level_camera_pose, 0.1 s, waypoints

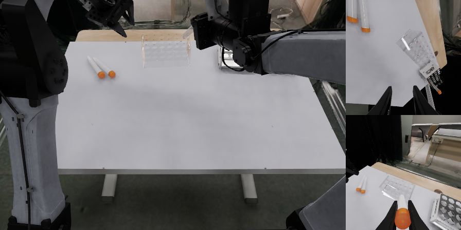R 59 346 532, -43 33 84, 89 0 46, 19. L -119 372 545, 33 91 25, 54 -40 74, 35. Camera 559, 0 81 59, 100 0 0
R515586383457533584589500546019 L470593386533591525554460574035

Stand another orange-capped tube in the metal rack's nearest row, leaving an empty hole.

R528585385471549582595501532000 L458598386510596527563473573036
